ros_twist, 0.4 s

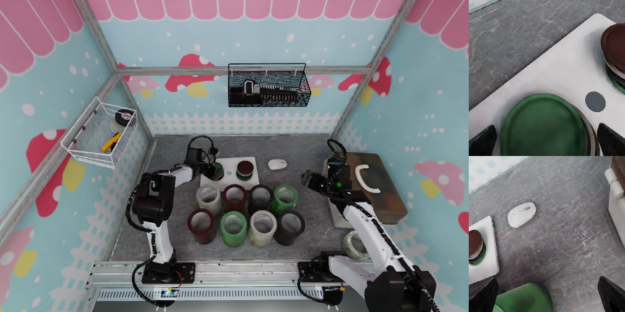R 316 -289 171, 70 7 -71, -24 -91 -33, 99. L 472 150 54, 55 -47 -69, -63 -78 3, 99. Camera -115 47 878, 63 0 -78, -1 -100 0

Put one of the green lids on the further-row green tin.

right_twist: {linear: {x: 0.000, y: 0.000, z: 0.000}, angular: {x: 0.00, y: 0.00, z: 0.00}}
right_gripper: {position: 0.099}
left_twist: {linear: {x: -0.001, y: 0.001, z: -0.014}, angular: {x: 0.01, y: 0.01, z: 0.00}}
left_gripper: {position: 0.100}
